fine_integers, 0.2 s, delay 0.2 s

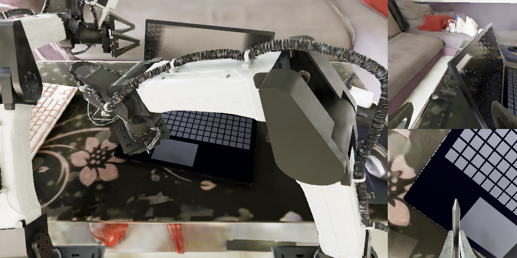R 256 105 70, 29 10 -95, 42 -91 3, 8. L 572 166 176, 29 -94 -18, -95 -30 3, 94. Camera -82 -13 549, 62 0 -78, 0 -100 0
25560,10493,6983,-29911,-6658,-4840,770,57214,16621,17647,15921,-11373,12915,9400

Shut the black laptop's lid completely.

25895,10059,8636,-29729,-6445,-5125,0,57215,16621,17646,15928,-11365,12905,9400
